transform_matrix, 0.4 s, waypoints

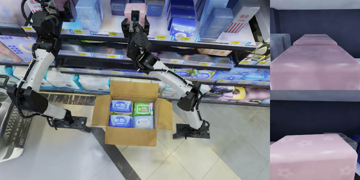R 412 2 493, 98 -1 18, -2 -100 2, 74. L 485 371 496, 98 0 18, 0 -100 0, 74. Camera -149 -21 966, 39 1 -92, 7 -100 2
right matrix: -0.176 -0.016 0.984 0.412 0.022 -1.000 -0.012 0.002 0.984 0.020 0.177 0.493; gripper: 0.074
left matrix: -0.180 0.002 0.984 0.485 -0.004 -1.000 0.002 0.371 0.984 -0.003 0.180 0.496; gripper: 0.074

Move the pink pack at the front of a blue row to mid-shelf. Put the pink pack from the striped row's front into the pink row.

right matrix: -0.180 -0.006 0.984 0.412 0.027 -1.000 -0.001 0.003 0.983 0.026 0.180 0.494; gripper: 0.064
left matrix: -0.173 0.003 0.985 0.486 -0.004 -1.000 0.003 0.370 0.985 -0.003 0.173 0.494; gripper: 0.063
